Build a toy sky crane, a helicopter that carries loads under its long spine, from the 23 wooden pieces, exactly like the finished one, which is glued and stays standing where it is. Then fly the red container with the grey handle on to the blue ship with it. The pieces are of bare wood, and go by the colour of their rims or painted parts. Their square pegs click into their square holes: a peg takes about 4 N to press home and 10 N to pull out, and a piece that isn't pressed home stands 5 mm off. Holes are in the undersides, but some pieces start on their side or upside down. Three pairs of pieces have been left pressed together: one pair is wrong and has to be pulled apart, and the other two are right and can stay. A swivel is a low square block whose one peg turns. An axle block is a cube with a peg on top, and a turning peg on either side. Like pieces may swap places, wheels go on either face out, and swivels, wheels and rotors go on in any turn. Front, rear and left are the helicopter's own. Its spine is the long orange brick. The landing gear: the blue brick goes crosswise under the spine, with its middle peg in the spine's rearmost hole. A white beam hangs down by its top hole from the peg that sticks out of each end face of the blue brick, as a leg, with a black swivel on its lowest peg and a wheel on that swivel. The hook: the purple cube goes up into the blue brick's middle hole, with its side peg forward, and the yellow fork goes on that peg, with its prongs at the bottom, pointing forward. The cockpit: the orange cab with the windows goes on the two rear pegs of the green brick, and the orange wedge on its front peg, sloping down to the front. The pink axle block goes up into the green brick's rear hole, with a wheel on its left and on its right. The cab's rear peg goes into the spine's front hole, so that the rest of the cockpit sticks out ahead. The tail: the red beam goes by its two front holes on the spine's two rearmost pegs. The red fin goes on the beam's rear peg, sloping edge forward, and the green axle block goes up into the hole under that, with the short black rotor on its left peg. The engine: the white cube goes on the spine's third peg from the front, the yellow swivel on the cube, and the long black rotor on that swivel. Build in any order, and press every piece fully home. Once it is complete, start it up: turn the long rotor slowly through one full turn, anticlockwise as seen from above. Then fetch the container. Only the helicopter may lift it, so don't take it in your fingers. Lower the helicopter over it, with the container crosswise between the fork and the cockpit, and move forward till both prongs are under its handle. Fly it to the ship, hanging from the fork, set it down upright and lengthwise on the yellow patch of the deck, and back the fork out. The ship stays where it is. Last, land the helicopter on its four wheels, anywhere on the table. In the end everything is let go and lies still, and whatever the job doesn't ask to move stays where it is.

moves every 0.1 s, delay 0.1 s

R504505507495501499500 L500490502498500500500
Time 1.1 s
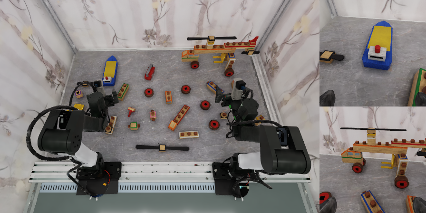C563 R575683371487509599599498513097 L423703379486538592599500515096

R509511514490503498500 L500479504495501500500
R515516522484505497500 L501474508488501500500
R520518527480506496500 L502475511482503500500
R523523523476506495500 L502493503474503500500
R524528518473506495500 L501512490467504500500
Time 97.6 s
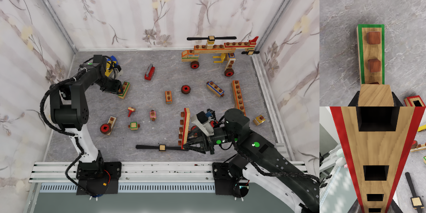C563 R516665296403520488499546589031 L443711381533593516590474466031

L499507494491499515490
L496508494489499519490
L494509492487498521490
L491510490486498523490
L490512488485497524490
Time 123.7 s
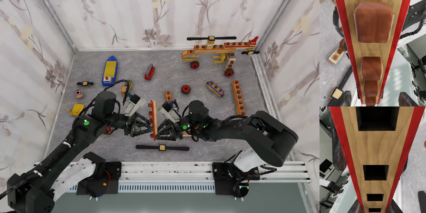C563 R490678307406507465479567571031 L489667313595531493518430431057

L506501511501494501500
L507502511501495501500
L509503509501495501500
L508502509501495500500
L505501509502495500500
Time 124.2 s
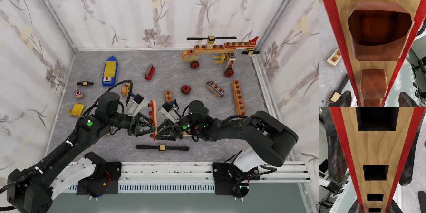C563 R490678307406507465479567571031 L491668314595532493519429432057

L502499510502495500500
L501498510502495500500
L501499509502495501500
L501499509501495501500
L501499507501496500500
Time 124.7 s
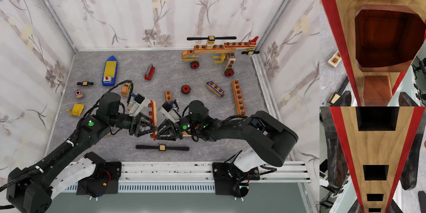C563 R490678307406507465479567571031 L492669314595532495520430432057

L501499505
L501499503
hold
hold
hold
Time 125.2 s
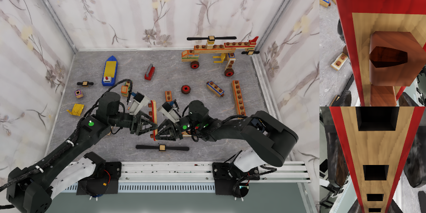C563 R490678307406507465479567571031 L492668316595532499522430432057

hold
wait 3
L500499499500500500460
L500499500500500500460
L500499500500500500460
L499500501500499500470
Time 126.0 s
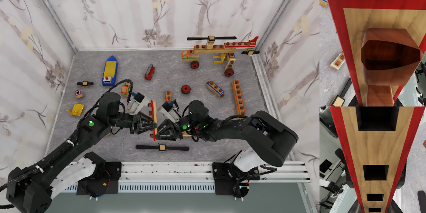C563 R490678308406507466479568571031 L493668316595531498522430432031

L499500501500499500470
L499500501500499500470
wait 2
R500500499500499500519
R500499500500500500519
R500499500500500500518
hold
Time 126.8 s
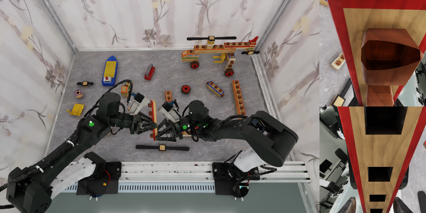C563 R490677308406507466479567571049 L492669316595532499523430432031

R512501504 L500498499
R523501509 L500498499
R521501507 L493493510501496500490
R515507500498498498500 L485489521501492501490
R507514492496497496500 L477483529501488501490
